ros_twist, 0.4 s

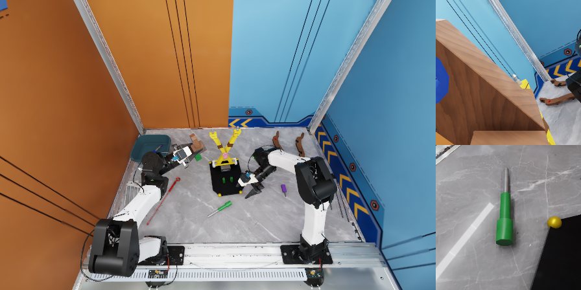R 258 -59 69, -40 69 -61, 86 50 1, 69. L 331 137 322, 50 -86 15, -65 -48 -59, 33. Camera -129 51 876, 64 1 -76, 0 -100 -1

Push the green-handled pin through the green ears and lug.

right_twist: {linear: {x: -0.021, y: 0.037, z: -0.030}, angular: {x: 0.02, y: 0.00, z: 0.00}}
right_gripper: {position: 0.043}
left_twist: {linear: {x: 0.000, y: 0.000, z: 0.000}, angular: {x: 0.00, y: 0.00, z: 0.00}}
left_gripper: {position: 0.000}
